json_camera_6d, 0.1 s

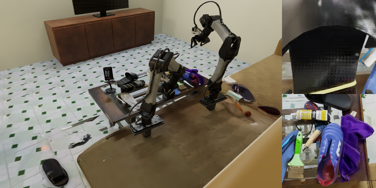R 426 -369 1450, -24 48 84, 87 -27 41, 93. L 202 -22 1449, -22 55 81, 84 -32 44, 71. Camera 826, -1 -83 -56
{"right": {"position": [0.426, -0.369, 1.450], "rotation": [-0.419, -0.834, 0.359, 0.875, -0.265, 0.406], "gripper": 0.093}, "left": {"position": [0.202, -0.022, 1.449], "rotation": [-0.495, -0.776, 0.390, 0.841, -0.316, 0.439], "gripper": 0.071}}

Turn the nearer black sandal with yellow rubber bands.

{"right": {"position": [0.425, -0.369, 1.450], "rotation": [-0.419, -0.834, 0.359, 0.875, -0.265, 0.406], "gripper": 0.093}, "left": {"position": [0.200, -0.022, 1.450], "rotation": [-0.490, -0.780, 0.390, 0.841, -0.304, 0.448], "gripper": 0.058}}
